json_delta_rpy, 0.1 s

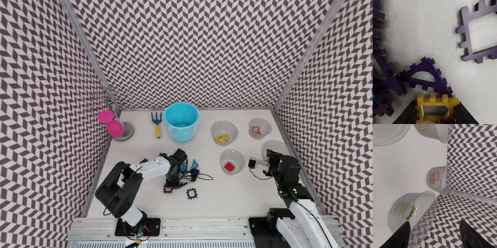R 276 -320 156, 87 -7 -49, 49 -3 87, 63. L 196 137 15, -3 -11 -99, -100 4 2, 48. Camera -103 74 892, 63 1 -78, 0 -100 -1

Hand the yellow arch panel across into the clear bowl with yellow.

{"right": {"grip": 0.69}, "left": {"position": {"x": 2.0, "y": -3.1, "z": 13.0}, "rotation": {"roll": 0.2, "pitch": 1.0, "yaw": 3.2}, "grip": 0.34}}
